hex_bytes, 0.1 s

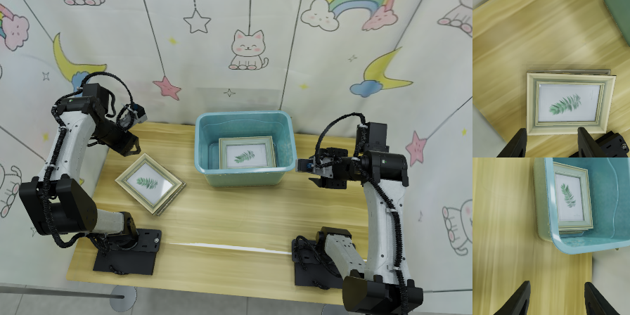R 216 712 333, -48 79 38, 6 -40 92, 52. L -322 779 437, 23 96 14, 81 -11 -58, 47. Camera 955, 0 89 46, 100 -1 0

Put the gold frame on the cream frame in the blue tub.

80080080080080080072A7907BA8617EB7EA7F47E7
